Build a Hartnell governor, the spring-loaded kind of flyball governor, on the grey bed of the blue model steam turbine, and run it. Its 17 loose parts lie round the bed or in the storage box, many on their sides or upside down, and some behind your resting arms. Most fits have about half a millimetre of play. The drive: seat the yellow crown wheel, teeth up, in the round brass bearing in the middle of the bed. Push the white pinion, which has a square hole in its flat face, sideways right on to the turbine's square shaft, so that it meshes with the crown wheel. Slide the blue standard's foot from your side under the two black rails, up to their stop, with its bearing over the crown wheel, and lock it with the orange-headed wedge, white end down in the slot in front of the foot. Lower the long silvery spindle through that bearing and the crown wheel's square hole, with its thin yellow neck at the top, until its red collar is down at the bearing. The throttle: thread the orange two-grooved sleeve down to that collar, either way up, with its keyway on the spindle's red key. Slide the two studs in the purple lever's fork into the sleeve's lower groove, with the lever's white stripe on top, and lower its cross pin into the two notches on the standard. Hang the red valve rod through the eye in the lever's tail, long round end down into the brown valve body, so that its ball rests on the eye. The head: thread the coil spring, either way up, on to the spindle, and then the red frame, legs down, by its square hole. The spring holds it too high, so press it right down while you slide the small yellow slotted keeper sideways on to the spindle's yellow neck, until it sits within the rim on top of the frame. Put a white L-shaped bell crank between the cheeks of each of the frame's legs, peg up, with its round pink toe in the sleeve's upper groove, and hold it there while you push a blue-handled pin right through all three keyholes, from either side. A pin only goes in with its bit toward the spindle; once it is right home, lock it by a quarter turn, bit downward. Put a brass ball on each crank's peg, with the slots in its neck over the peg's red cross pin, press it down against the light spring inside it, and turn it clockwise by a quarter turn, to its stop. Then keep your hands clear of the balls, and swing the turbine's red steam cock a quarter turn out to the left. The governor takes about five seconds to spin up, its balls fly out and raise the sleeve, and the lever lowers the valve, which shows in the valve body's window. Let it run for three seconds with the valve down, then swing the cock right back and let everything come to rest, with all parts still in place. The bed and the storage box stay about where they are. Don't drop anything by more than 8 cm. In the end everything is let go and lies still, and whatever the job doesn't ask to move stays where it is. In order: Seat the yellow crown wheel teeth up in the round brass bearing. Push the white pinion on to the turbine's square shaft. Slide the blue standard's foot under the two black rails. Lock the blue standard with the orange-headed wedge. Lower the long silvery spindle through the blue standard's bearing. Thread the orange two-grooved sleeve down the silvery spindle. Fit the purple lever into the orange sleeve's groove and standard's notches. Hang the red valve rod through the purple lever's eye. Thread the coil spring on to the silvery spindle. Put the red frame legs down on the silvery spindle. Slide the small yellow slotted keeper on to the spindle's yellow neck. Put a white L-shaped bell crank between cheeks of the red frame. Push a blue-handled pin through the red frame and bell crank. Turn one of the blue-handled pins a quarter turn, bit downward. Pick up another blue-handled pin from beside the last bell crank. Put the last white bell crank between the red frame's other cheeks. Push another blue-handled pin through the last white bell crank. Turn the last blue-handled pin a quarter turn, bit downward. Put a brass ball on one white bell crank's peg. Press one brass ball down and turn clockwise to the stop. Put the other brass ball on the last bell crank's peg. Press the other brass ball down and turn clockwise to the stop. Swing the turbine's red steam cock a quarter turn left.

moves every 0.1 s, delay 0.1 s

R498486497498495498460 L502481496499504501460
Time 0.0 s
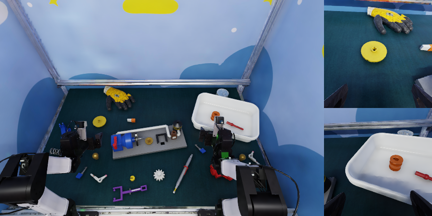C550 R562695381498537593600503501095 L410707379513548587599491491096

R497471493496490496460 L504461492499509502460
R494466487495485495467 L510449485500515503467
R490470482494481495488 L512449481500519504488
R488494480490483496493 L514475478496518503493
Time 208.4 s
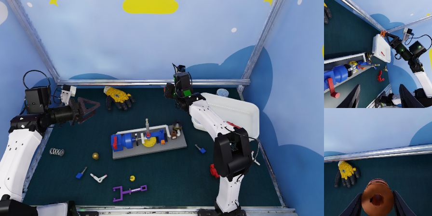C550 R509661418469549582593532516044 L437640367577537553549413490059

R466449485515492511490 L505493511489495494500
R467447484515492511490 L506493511488495493500
R463445480516491512490 L508491514486495492500
R468448483515492511490 L505493512489496494500
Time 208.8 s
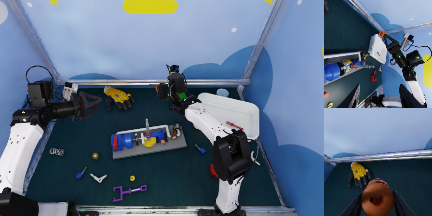C550 R499656414461541582590537524044 L439637371577537551542409501059

R468448480515492512490 L506494512488495493500
R469446478515492512490 L507494511487495493500
R465444474515491513490 L509492514486495492500
R472448478514492512490 L506494512489496494500
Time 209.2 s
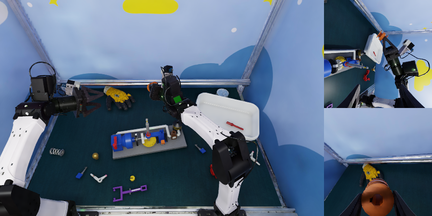C550 R489651410453533582585541533044 L441635374579537550535407512059

R472446475514491513490 L506495512488495494500
R473446473514491513490 L508495512487495493500
R468444469515490514490 L510493514486495492500
R474448473513491512490 L508496511489496494500
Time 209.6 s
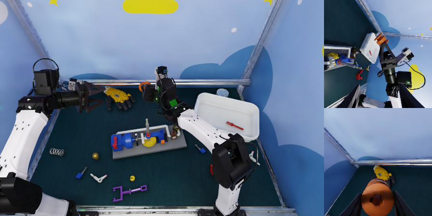C550 R481646404445524580579545541044 L443633378580536549528407523059

R485454481512494510490 L509496514486495493500
R496459489510497508490 L513495517482494491500
R499464491508498507490 L517493522479493489500
R500465491508499506490 L519496523477492488500
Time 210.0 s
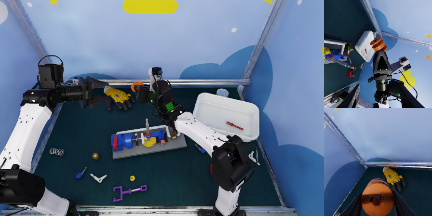C550 R475642400439518577575546547044 L446630382581536547519409536059

R501466491507499506490 L520498522475491488500
R501469493507499505490 L521498522475491488500
R501478495505499504490 L522500521477492489500
R499490498503499502490 L521503519479493490500
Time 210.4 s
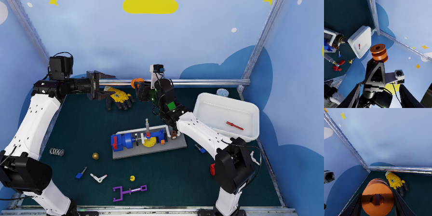C550 R476635399439511578573547550044 L453629389583535544506417555059

R498500500 L519505517482493492500
R498504501 L515503515486494494500
R498505501 L513502513492495496500
R498505501 L510502511496496498500
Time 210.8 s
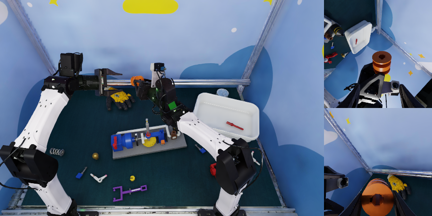C550 R476632398438508578571547552044 L459630392584536541497428569059

R498505501 L509503510498497499500
R498505501 L509504510
R499505501 L509506511
R499504501 L510506511
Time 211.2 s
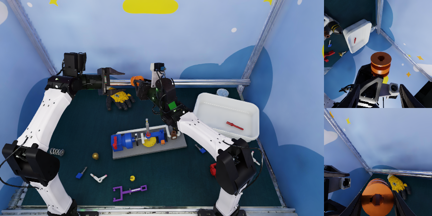C550 R476632398438508578571547552044 L461630394584536542495430571059

R499504501 L508505510
R499504501 L505504509
R499504501 L503503508
R499504501 L502503508
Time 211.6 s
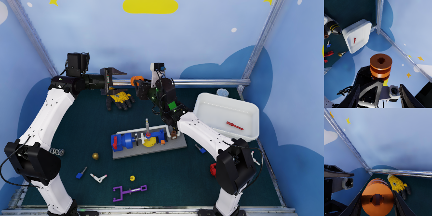C550 R476632398438508578571547552044 L463631394584536542495430571059

R499504501 L502503507
R499504501 L502503507
R499503500 L502501505
R499503500 L501499503
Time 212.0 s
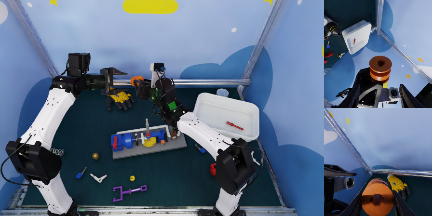C550 R476633399438509578571547552044 L463632396583536542494430571059

L501497501
L500497501
hold
hold
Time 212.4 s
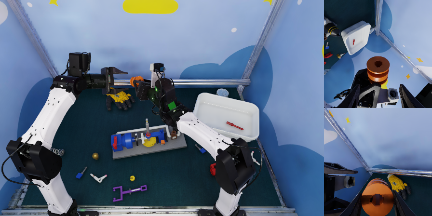C550 R476633398438509578571547552044 L464632396583536543494429570059

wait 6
L509504501501501500500
L516506502502501501500
L516507503
L514510506
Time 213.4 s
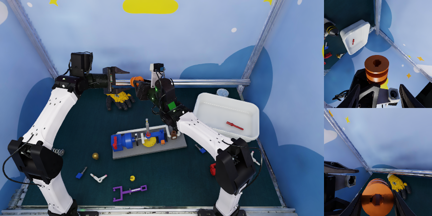C550 R476633398438509578571547552044 L467631396583535542495428569059

L510512508
L509512509
L507509506
L506507505
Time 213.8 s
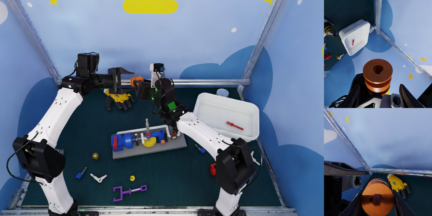C550 R476633398438509578571547552044 L471634398583536542496428569059

L505506505
L507506506
L508506506
L508505505
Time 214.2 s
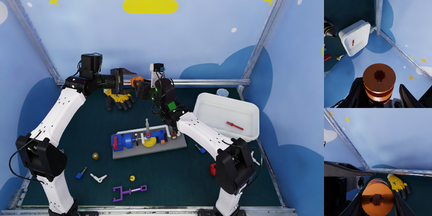C550 R476633398438509578571547552044 L472635399583536542496428570059

L505502504
L502498503
L500497502
L500498502
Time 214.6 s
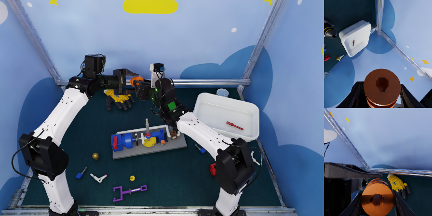C550 R476633398438509578571547552044 L474637400583537542496429570059

L500498502
L500498502
hold
hold
hold
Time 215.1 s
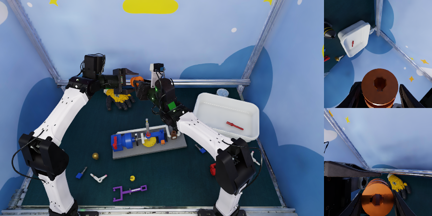C550 R476633398438509578571547552044 L474636400583536543496428569059

L500500500500501500460
L500500500500501500460
L500500500500500499460
L499500500500500500460
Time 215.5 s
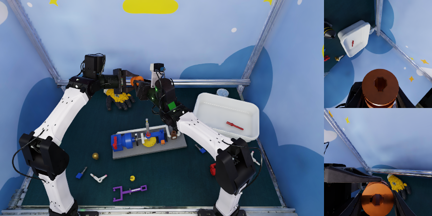C550 R476633399438509578572547551044 L474636400583536542496428570044

L499500500500500500460
hold
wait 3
R500500500499500500516
R500501500499500500516
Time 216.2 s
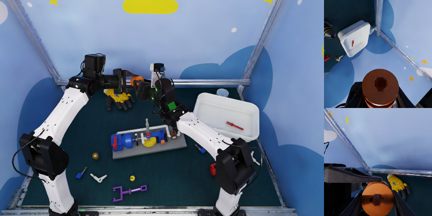C550 R476633399438509578572547551044 L474636400583536542496428570044

R500500500499500500515
hold
hold
hold
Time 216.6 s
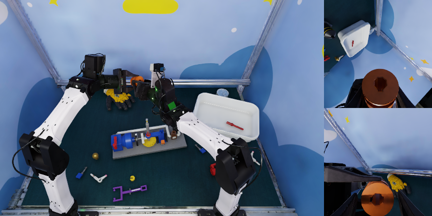C550 R476633399438509578572547551058 L474636400583536542496428570044

hold
R500498500
R500498500
R500497500
R500497500
R500497500
R500497500
R500498500
hold
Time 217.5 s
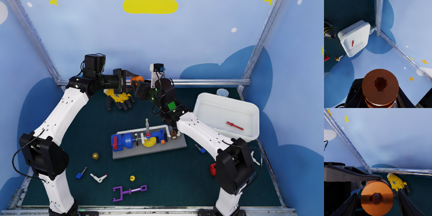C550 R476634398438510578572548551059 L474636400583536542496428570044

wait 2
R508498492
R515497484
R522497475
R526494470
R534496475502500496500
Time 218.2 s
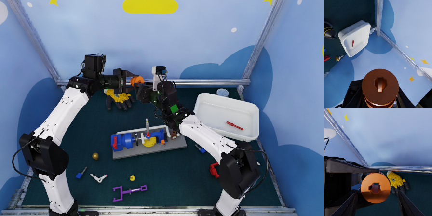C550 R479635394438511578572548550059 L474636400583536542496428570044

R541502482502499492500
R542510488502499489500
R545518491501499486500
R543523489501497484500
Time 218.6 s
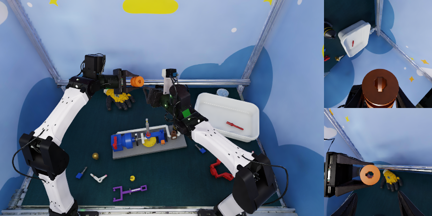C550 R490633389439512578574543551059 L474636400583536542496428570044

R539523487500496484500
R539522484501495484500 L504502500505500503490
R538523482501494485500 L507504500509500506490
R537524481500494485500 L508506500512499509490
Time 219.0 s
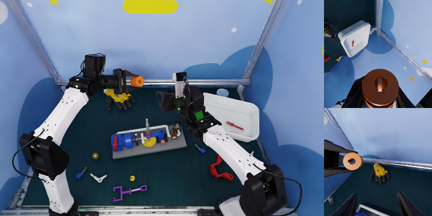C550 R503639387441521578579533552059 L474637401583537543496428569044

R536525479500494486500 L509504499515499511490
R535525476500493486500 L507500500517498512490
R533526475499493487500 L505496500518498511490
R532526474499492488500 L503492499520498511490
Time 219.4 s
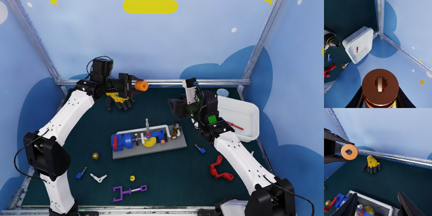C550 R515644383441528576581523554059 L479643401579541544505423563044

R531527471499492488500 L503489498521498512490
R528528471499492489500 L503487498521498511490
R526528468499491490500 L503486498521498512490
R525528466499491490500 L502487498521497512490
